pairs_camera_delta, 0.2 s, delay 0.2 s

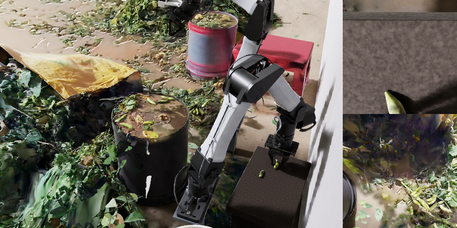R 19 -332 1356, -44 60 67, 38 -56 74, 95. L 371 171 1229, -1 81 59, 88 29 -37, 25. Camera 1048, 0 -80 -60

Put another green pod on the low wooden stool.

R: position x=+0 y=+0 z=+0 grip=+1 | L: position x=-7 y=-26 z=-18 rotation rx=-0.1 ry=-0.6 rz=-0.2 grip=-1
